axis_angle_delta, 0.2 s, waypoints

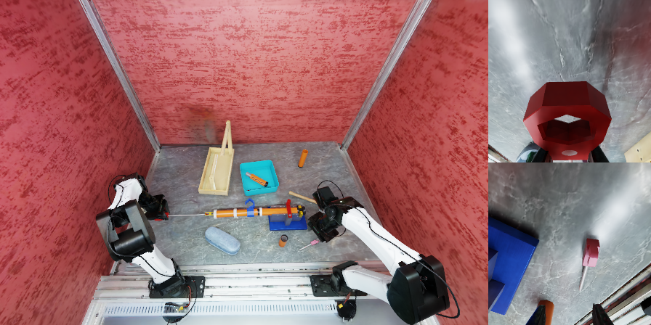R 171 -236 83, 1 13 -99, -86 -51 -8, 38. L 261 393 79, 0 -31 -95, 100 -1 0, 27. Camera -116 51 888, 64 0 -77, -1 -100 0

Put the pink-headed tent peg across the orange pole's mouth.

right position: -1.0 -1.5 -0.5; rotation: -0.42 0.35 -0.84 7.2; gripper: 3.7
left position: 0.1 1.5 -0.1; rotation: 1.00 0.00 0.00 4.1; gripper: 0.0
